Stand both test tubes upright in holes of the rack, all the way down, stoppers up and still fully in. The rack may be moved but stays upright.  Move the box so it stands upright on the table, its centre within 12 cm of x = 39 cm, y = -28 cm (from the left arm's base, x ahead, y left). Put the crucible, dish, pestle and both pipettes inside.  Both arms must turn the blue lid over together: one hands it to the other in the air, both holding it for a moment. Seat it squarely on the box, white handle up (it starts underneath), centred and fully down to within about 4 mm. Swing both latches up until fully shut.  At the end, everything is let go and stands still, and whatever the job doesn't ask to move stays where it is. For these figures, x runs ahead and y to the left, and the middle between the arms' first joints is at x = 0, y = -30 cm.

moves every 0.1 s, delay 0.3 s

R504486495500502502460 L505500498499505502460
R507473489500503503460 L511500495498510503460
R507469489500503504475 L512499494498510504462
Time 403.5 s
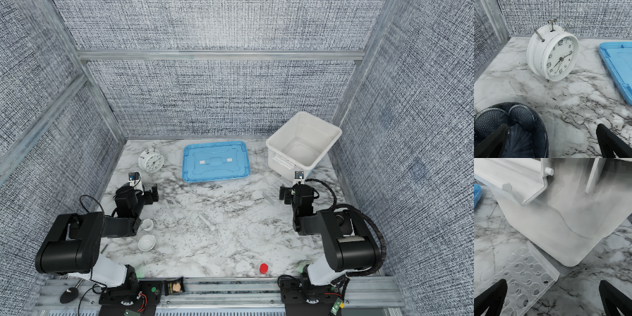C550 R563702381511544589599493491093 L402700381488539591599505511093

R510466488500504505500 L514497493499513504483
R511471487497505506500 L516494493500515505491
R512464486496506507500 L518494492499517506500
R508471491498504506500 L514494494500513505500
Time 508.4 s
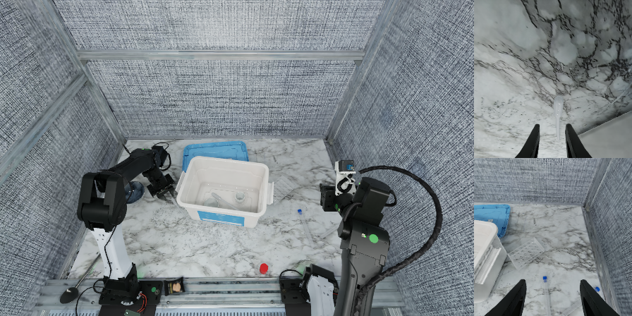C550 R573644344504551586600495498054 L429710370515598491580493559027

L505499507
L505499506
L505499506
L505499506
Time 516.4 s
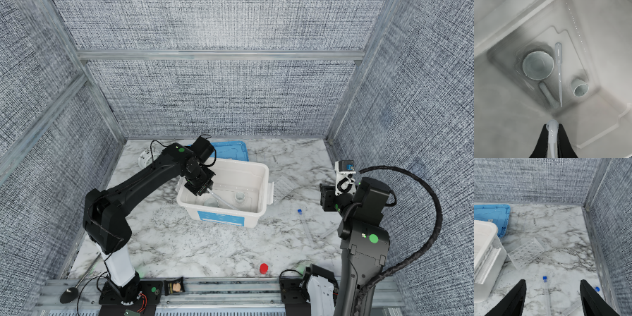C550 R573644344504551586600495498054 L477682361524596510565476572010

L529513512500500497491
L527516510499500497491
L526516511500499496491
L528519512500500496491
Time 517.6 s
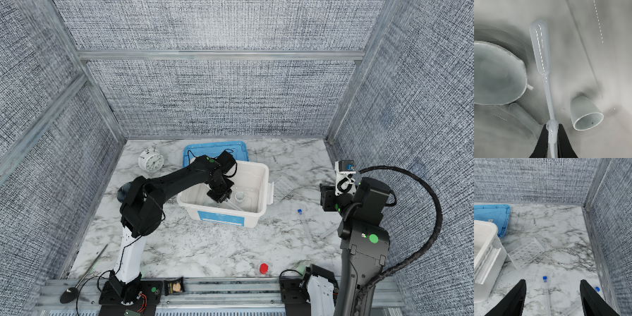C550 R573644344504551586600495498054 L492706366525597502565481574010

L505509503
L505507502
L505507502
L504508502
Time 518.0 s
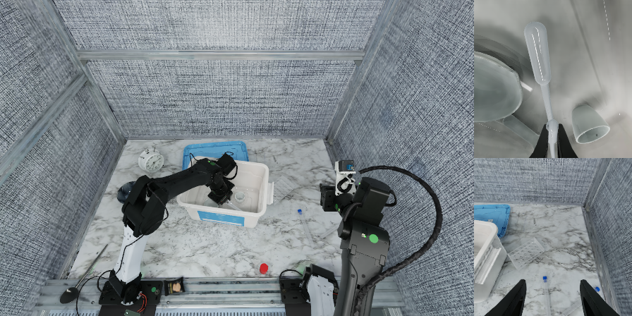C550 R573644344504551586600495498054 L493710366526597502564481574010

L504507502
L504505502
L504502502
L504500502502500499514
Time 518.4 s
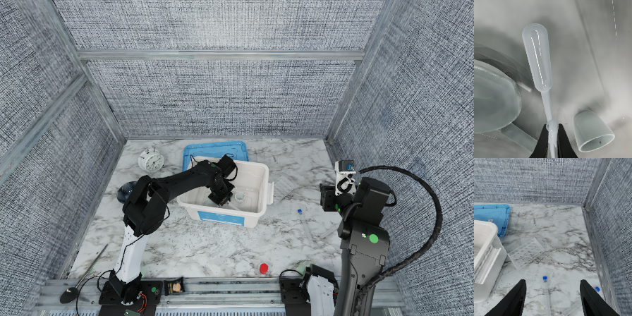C550 R573644344504551586600495498054 L493712366526597503564480574010

L504500501501500499514
L503500501501500499512
L503499501
L503499501
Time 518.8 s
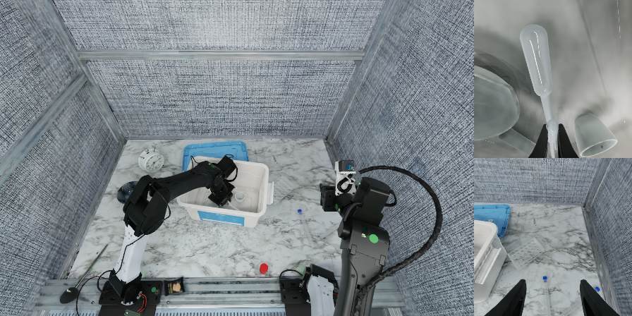C550 R573644344504551586600495498054 L493713366526596503564480574016

L503499501
L504499501
L503499501
L503499501
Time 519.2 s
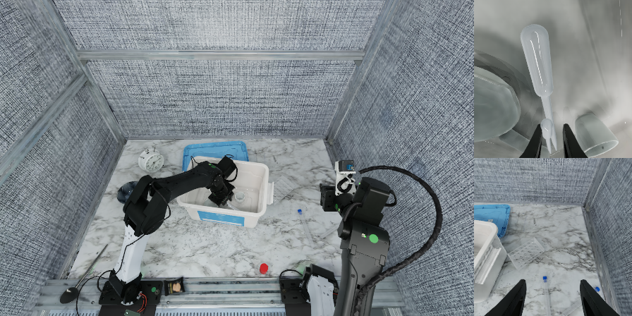C550 R573644344504551586600495498054 L493714366526596503564480574022

L503499501
L503499501
L503499501
L503499501
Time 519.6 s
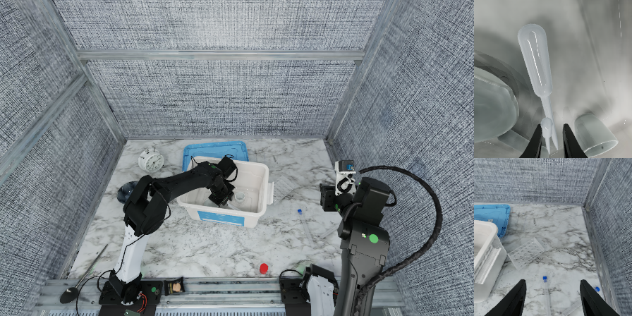C550 R573644344504551586600495498054 L493714366526596503564480574022

L503499501
L503499501
L502499501
L502499501
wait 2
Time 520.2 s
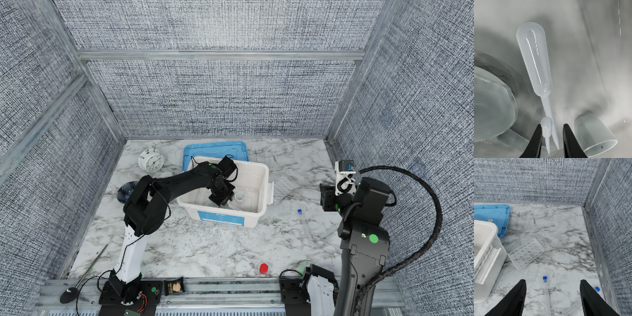C550 R573644344504551586600495498054 L494714366527596503564480574022

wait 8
L500483501
L500466501
L499446501
L496433500501501501500
L485428501504503504500
L475427502506505507500
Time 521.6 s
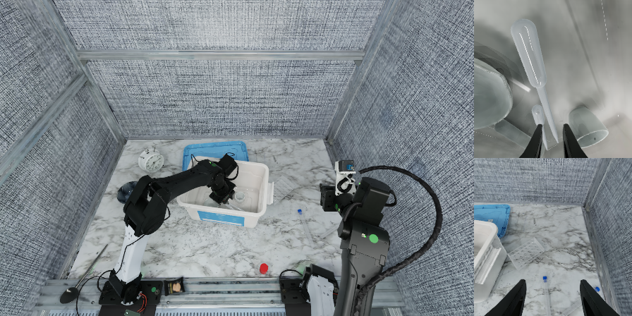C550 R573644344504551586600495498054 L495709367527596504564479574022

L461434506510509511508
L452438511514512514508
L443443516517513516500
L441443519519514516500
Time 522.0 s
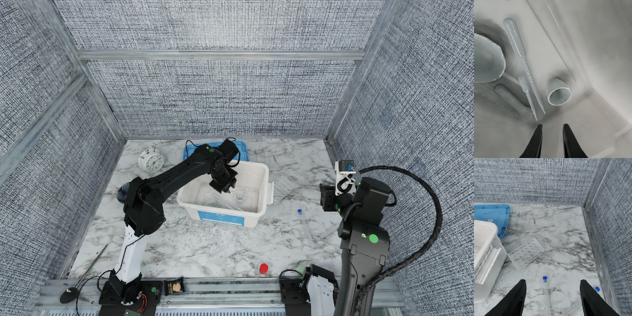C550 R573644344504551586600495498054 L496691370527596507567476571024

L443441520521515516500
L445440521522515516500
L445443524522516516500
L444447526522516517500
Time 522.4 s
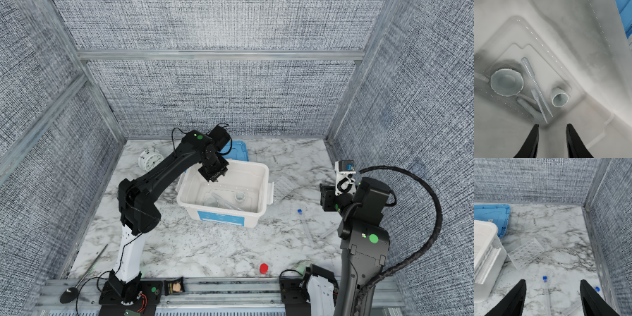C550 R573644344504551586600495498054 L484678376517597518577475559029

L445457528520515516500
L448464530519515516500
L456470528517513513500
L461481530516512512500
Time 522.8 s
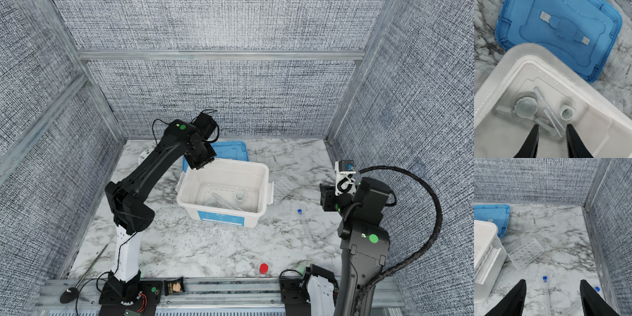C550 R573644344504551586600495498054 L471666384509594533587477543029

L464491531514511511500
L465495535514511511500
L468499537514510509500
L471502538513509508500
